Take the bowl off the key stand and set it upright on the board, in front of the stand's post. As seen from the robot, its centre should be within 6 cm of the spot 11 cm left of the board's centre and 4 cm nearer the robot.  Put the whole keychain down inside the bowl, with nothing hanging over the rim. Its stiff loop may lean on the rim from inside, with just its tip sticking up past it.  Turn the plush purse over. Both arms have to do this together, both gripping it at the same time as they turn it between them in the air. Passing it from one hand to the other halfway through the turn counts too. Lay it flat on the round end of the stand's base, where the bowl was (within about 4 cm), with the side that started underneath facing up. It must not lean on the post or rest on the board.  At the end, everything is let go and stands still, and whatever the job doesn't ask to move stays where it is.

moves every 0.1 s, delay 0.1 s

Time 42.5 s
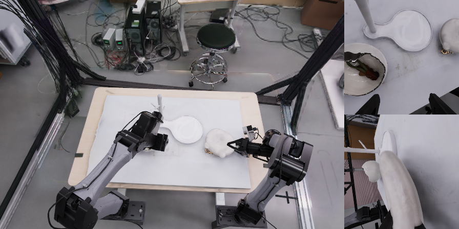C558 R573736353417543535547588501020 L490706345538584539589477462069

R476462496525485502500 L518491497510529491500
R474466496526485503500 L518491496509530491500
R473467496526485503500 L517492496509530491500
R472468495526486504500 L517492496508530492500
R472468494526486504500 L518493496508530492500
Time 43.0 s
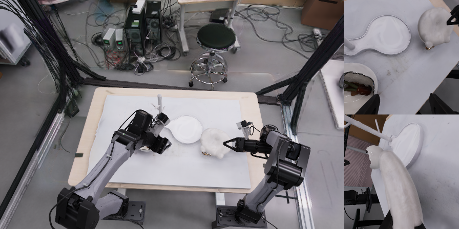C558 R566729351414542529550579535020 L495704343556577530570476432069

R472469493525486505500 L518490496508530492500
R472471493526486505500 L518485497509530491500
R472471493525486505500 L517481497508529490500
R472471492525486504500 L515483494507529491500
R473471494526486504500 L514485491505529491500
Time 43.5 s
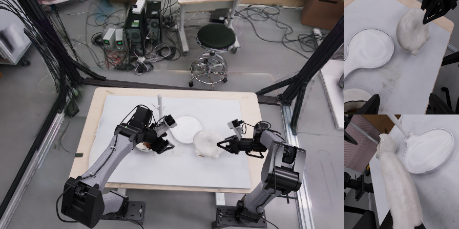C558 R557723349411540523545562564020 L500703343568571515541480411069

R473472495527486504500 L513485489504529492500
R473473495527486504500 L512485488503529492500
R473473495527485504500 L511486487503528492500
R473472496527485504500 L508488487501522493500
R474473496527485504500 L505490487499517494500
